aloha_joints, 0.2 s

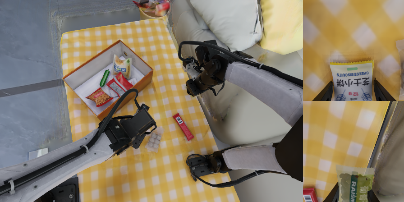R joints 4 93 60 -50 3 -13, 303 -295 60, 14 -3 -99, 30 -95 7, 37. L joints -64 106 63 -34 -6 -22, 179 -13 17, 20 -17 -97, -66 -75 -1, 61. Camera 90 -17 612, 32 -15 -93, -19 -98 9
[-1.117, 1.848, 1.103, -0.596, -0.099, -0.380, 0.67, 0.068, 1.620, 1.054, -0.876, 0.050, -0.234, 0.41]

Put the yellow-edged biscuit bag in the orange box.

[-1.117, 1.830, 1.124, -0.629, -0.099, -0.380, 0.66, 0.068, 1.620, 1.054, -0.876, 0.050, -0.234, 0.36]
